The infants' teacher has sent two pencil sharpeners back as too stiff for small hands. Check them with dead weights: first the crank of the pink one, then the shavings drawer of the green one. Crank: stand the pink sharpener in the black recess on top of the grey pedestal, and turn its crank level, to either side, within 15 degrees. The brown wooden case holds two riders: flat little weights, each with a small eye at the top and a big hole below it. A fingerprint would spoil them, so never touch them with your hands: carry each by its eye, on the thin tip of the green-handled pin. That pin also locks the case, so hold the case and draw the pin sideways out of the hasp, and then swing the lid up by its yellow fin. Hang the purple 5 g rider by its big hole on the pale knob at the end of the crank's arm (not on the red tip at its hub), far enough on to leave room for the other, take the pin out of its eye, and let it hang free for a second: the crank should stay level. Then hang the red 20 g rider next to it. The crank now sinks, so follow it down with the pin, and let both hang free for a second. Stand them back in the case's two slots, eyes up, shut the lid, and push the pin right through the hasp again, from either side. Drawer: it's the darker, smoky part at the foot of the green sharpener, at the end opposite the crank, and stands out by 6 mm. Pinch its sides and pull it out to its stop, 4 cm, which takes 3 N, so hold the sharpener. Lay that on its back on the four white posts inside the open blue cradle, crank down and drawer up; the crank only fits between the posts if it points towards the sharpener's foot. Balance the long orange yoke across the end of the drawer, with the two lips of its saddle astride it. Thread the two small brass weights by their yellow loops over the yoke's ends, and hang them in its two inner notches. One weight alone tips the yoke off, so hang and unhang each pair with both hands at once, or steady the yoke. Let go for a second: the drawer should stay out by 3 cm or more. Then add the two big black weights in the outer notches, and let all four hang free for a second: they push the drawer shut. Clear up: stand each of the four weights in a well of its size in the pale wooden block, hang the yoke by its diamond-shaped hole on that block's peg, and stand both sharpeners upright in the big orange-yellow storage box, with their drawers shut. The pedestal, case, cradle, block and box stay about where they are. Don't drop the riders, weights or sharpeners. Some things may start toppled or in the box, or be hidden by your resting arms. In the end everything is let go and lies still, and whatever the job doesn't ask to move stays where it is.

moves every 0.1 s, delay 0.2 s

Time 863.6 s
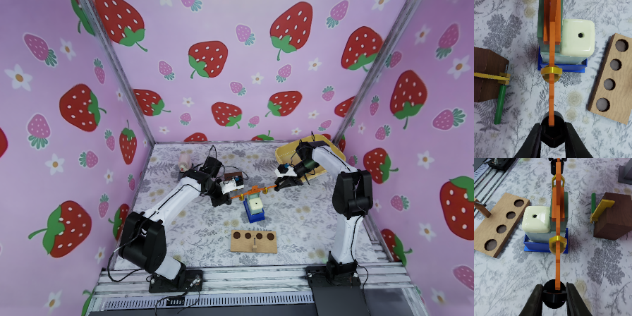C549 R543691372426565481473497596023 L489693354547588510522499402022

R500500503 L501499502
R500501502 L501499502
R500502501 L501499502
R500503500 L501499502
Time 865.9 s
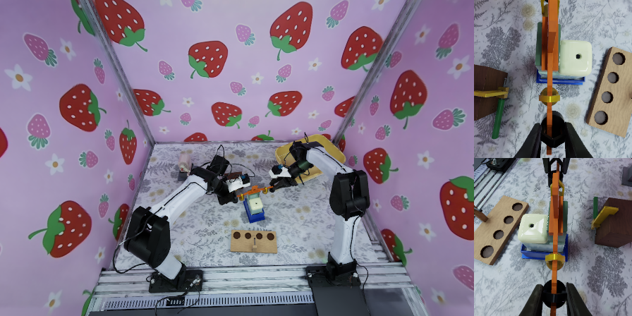C549 R537692372428566480471498596023 L496693356549586509522498402022

R499496500 L496503502
R499495500 L496503501
R499494500 L497502501
R499493500 L498502500
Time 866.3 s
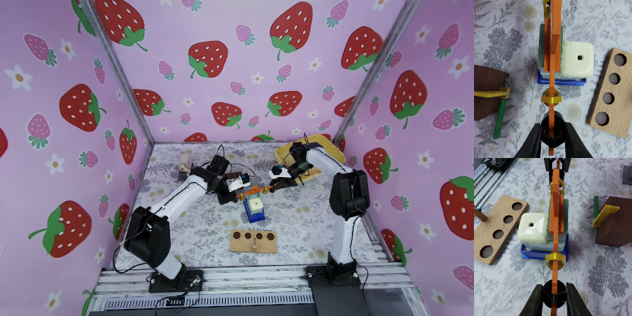C549 R537693372428566480472498596023 L496692357549586510523498403022

R499495500 L498502499
R500498500 L499502498
L499502498
L499502498
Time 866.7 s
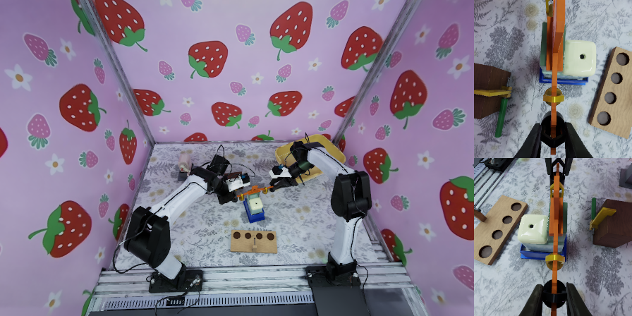C549 R537691372427566482472495596023 L496693357549587511523499403022

L499502498
L500501498
hold
hold
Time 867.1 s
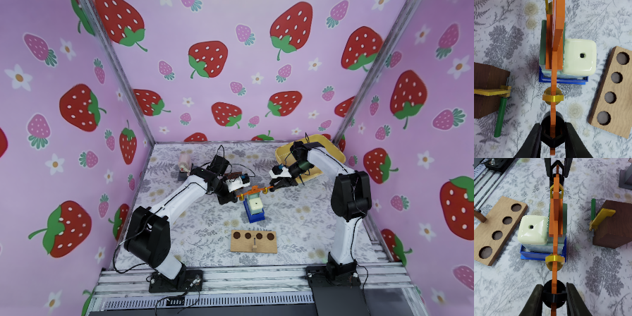C549 R537691372427566482472495596023 L496693357548587510523499403022

hold
R500504500499500499490 L498505498499499501490
R501507500 L497510497
R501508500 L498508499
R501510500 L500503503501500500490
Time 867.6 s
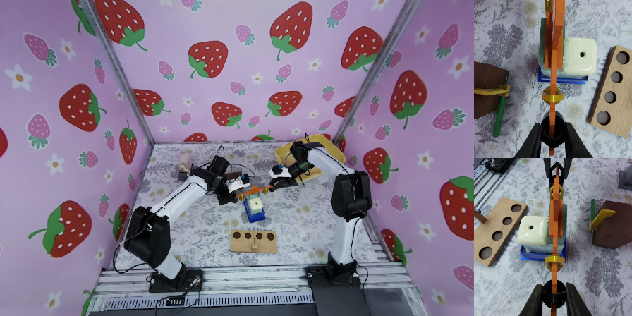C549 R536691372427565482472495596023 L495694356548587510524498403022

R500508501 L502497505
R500507502 L502498504
R500506502 L501498503
R500505501 L501498503
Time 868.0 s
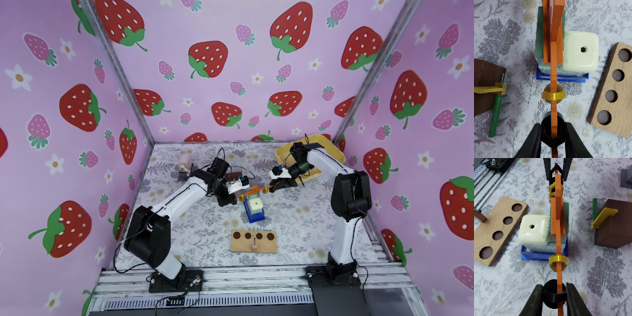C549 R537692371427565481472496596023 L495696356547588510524498403022

R500505501 L501498503
R500505501 L501498503
R500505501 L501498503
R500505501 L501498502
R501505500 L501498502
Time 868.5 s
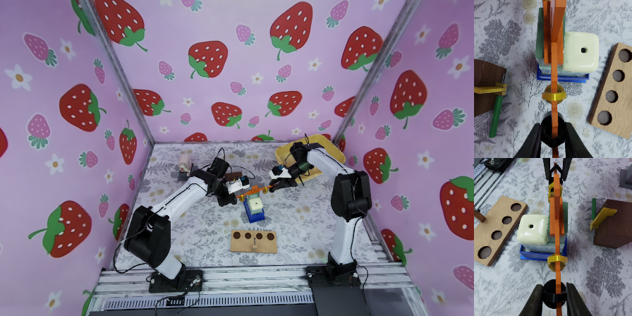C549 R537692371427565482472495596023 L495696356548587510524498403022

R501505500 L501498502
R501505500 L501498502
R501503500 L501499502
hold
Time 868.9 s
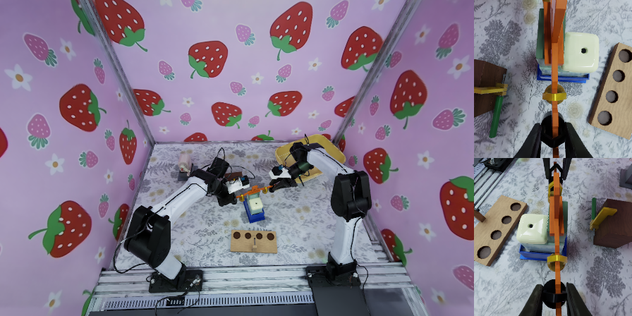C549 R536692372427565482472495596023 L495696356548587510524498403022

hold
hold
R501500500500500500532 L500500500500500500533
R501500500500500500532 L500500500500500500533
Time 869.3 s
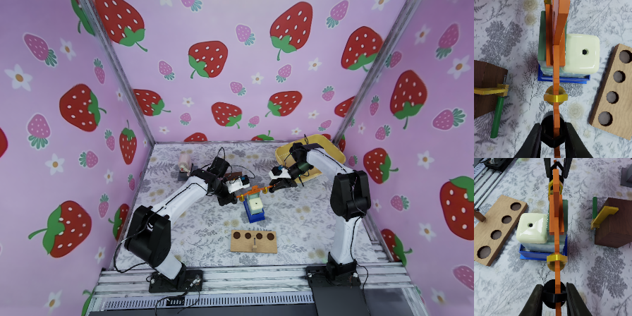C549 R536693372427565481472496596023 L495695356548587510524498403022

R500500500500500500521 L500500500500500500520
L499501499
L499502498
L499502498
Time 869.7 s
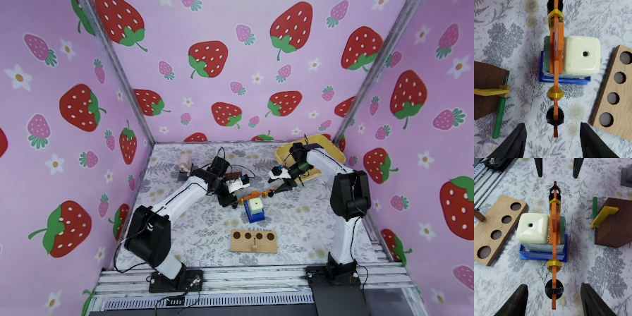C549 R536693372427565481472496596053 L496695357548587511524499403054

L499502498
L499502498
L499502498
L499502498
L499502498
L499502498
L499501499
L499502499
L499502499
L499501499
L499501498
R505496505501501500500 L498488502502499498500
R510492511502502500500 L497475504505499497500
R514487511 L494470503504499497500
R517484511501501499500 L492465502504499497500
R516482504 L491468498502500498500
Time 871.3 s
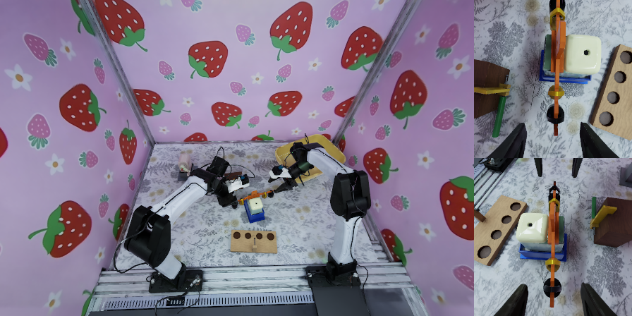C549 R537692373426565482473496596054 L495694357548587511525499403054

R513482498499498499500 L490476493499501500500
R509487493498497499500 L493484491
R506493492498497499500 L496487492498502500500
R504498494498497499500 L499488495
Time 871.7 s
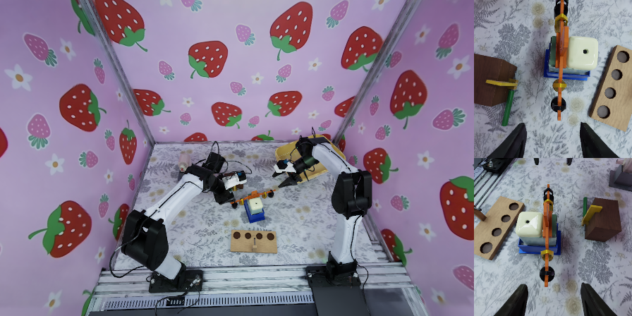C549 R541686375426565484474495597054 L492689357547587512526499403054

R504500497 L501486498
R503500499 L502487500502501497500
R503499500 L502487501502501497500
R503499501 L502487501502501497500
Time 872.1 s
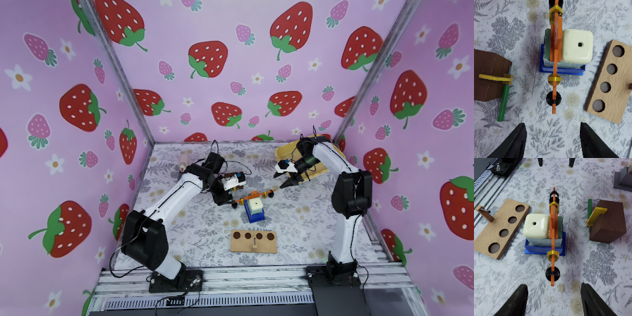C549 R542685373426565481473497596054 L491689355546589509525497403054

R503499501 L502488501502500497500
R502500501 L502491500502500498500
L501495499
L501497500
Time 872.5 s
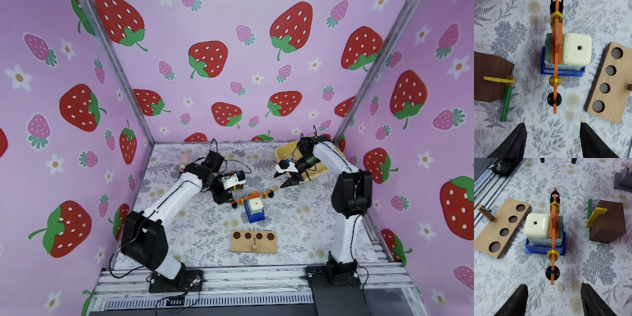C549 R543685374426565481472497596054 L491687356547588510524498403054

hold
hold
hold
hold
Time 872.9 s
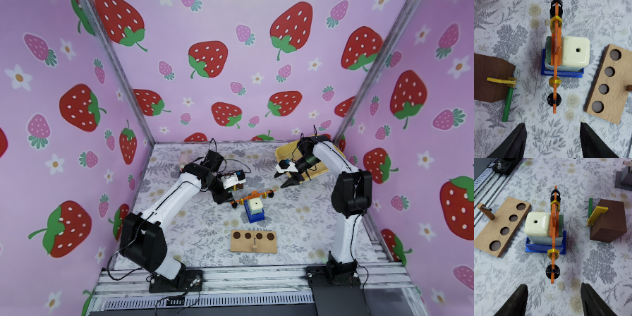C549 R543685373427565481472497596054 L491685356548587511524499403054

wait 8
R500505497500501500493 L499510497499500498493
R499510494499501500493 L497518495499500496493
R499521494498501500495 L497528493501500489495
R498525495 L497531495505500483500
R498525499502502501500 L500529499509501477500
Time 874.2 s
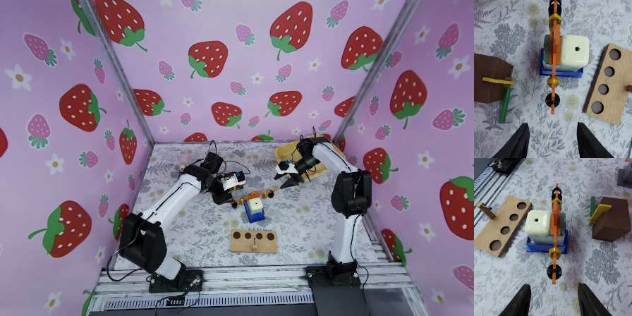C549 R543688373427565479472499596047 L491689354549587510524497403047

R498525502503503501500 L505523504512502474500
R498515505505503501500 L510508511514503477500
R497506508506502501500 L512495515515504481500
R497499507505502501500 L512486515514504486500
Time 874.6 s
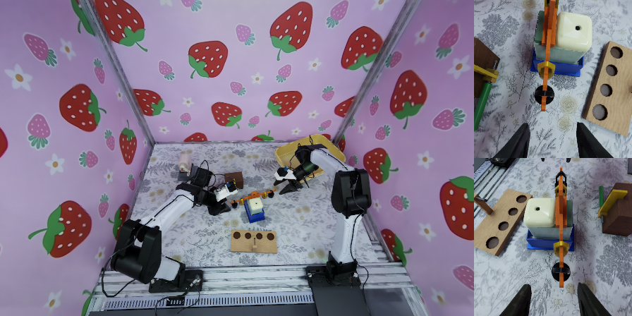C549 R543697371427565479473501596047 L488701351563577512527493404047

R498497504503501501500 L507489510510503491500
R499497501 L504496503505502495500
R499497500 L501500499503502497500
R499497500 L500502498
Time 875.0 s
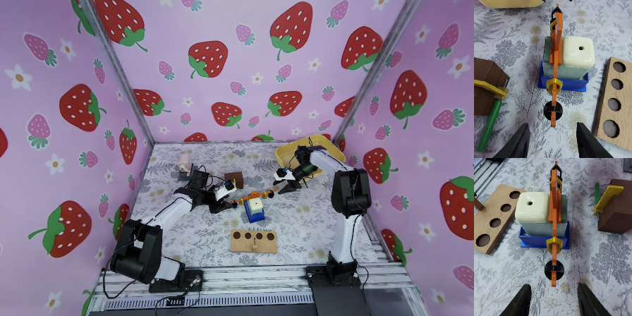C549 R543699373427566481474498596047 L491699355572567518525500403047

R498497500 L499503497
R499496500 L499502498
R499496499
R499496499
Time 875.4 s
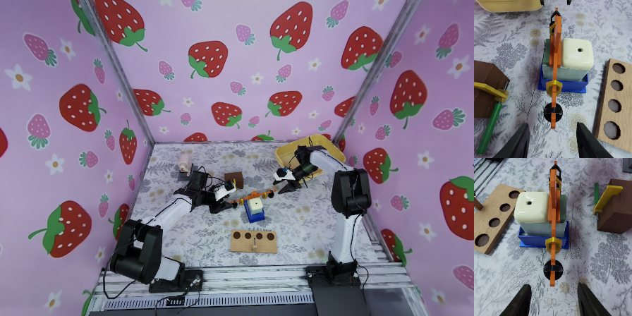C549 R543699373427566482474497596047 L491700355573565518524500403047

R499496499
R499496499
R499497499
R499498499
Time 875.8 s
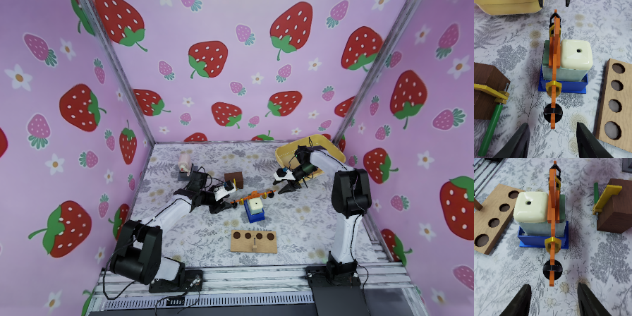C549 R543699373427566482474497597047 L491699355574565519523502403047

hold
hold
hold
hold
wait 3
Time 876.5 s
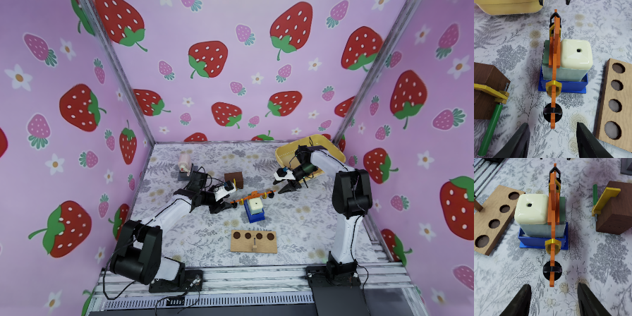C549 R543698373426565483474497597047 L491699355574565519523502403047

R497501499 L504508497498501502500
R494501497501499500500 L508515495496502503500
R491504496501500501500 L510519496496502503500
R490506496 L511522499496502503500
R488508498502502501500 L511522503497500503500
R487510499502502501500 L512519506499500503500
R488509500502503501500 L510513509501499502500
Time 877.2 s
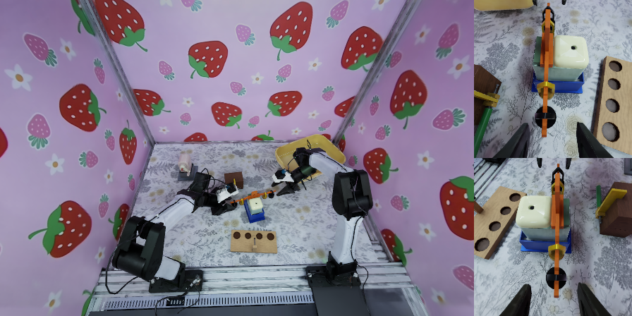C549 R541700371426565482474497597047 L494703353574566515520499402047

R489508503502503501500 L507507511503497501500
R493506505503503501500 L504504511503497501500
R495504506503503501500 L503503510502497501500
R497502505502502501500 L502504507501497501500
